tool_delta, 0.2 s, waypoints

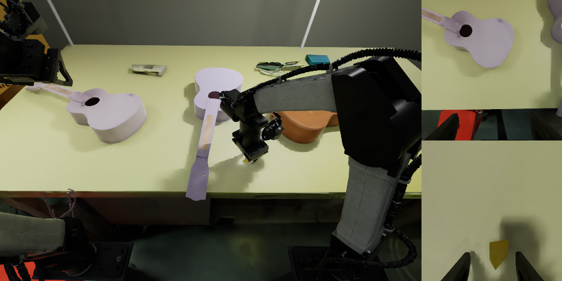R 127 534 388, 14 99 9, 45 2 -89, 51. L -344 242 370, 0 87 50, 100 0 -1, 80. Camera 553, 0 76 65, 100 0 0

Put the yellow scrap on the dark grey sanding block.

R505513518491506499499 L500500500500500500501
